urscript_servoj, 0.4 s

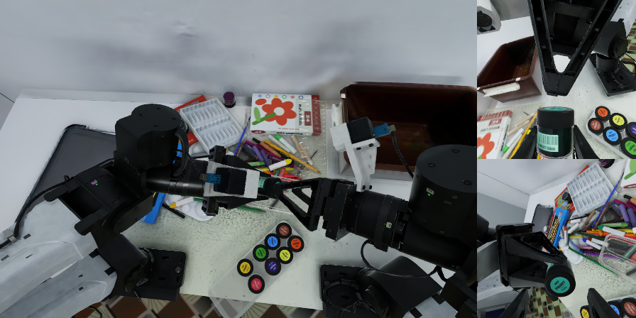R joints 32 30 32 -36 -30 45, 139 -53 212, 35 81 -48, 25 -57 -78, 59. L joints -32 53 26 -5 51 42, 149 -9 187, 3 -94 -34, -96 6 -26, 32. Camera 50 2 557, 36 8 -93, 8 -100 -5
servoj([0.5578, 0.5176, 0.5666, -0.6329, -0.5210, 0.7809]) # right
rq_move(97) # right
servoj([-0.5567, 0.9287, 0.4495, -0.0892, 0.8971, 0.7393]) # left
rq_move(167) # left

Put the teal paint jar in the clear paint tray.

servoj([0.6193, 0.6961, 0.6308, -0.6368, -0.5152, 0.7740]) # right
rq_move(95) # right
servoj([-0.5567, 0.9254, 0.4440, -0.0867, 0.8971, 0.7393]) # left
rq_move(185) # left
